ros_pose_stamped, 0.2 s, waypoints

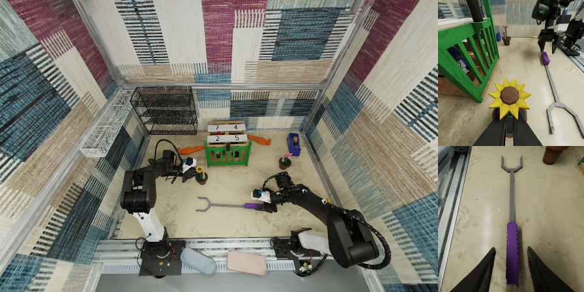R 186 -146 55, 4 69 -72, 100 -7 -1, 50. L 342 152 109, 10 -94 -34, -100 -9 -3, 6. Camera -124 30 897, 64 1 -77, -1 -100 -2
right_pose: {position: {x: 0.1856, y: -0.1459, z: 0.0546}, orientation: {x: -0.680, y: -0.630, z: -0.270, w: 0.260}}
right_gripper: {position: 0.0505}
left_pose: {position: {x: 0.3419, y: 0.1518, z: 0.1086}, orientation: {x: 0.599, y: -0.556, z: 0.434, w: 0.378}}
left_gripper: {position: 0.0064}

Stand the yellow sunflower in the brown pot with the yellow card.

right_pose: {position: {x: 0.1860, y: -0.1459, z: 0.0548}, orientation: {x: -0.682, y: -0.628, z: -0.272, w: 0.258}}
right_gripper: {position: 0.0497}
left_pose: {position: {x: 0.3412, y: 0.1518, z: 0.0903}, orientation: {x: 0.610, y: -0.548, z: 0.419, w: 0.391}}
left_gripper: {position: 0.0000}
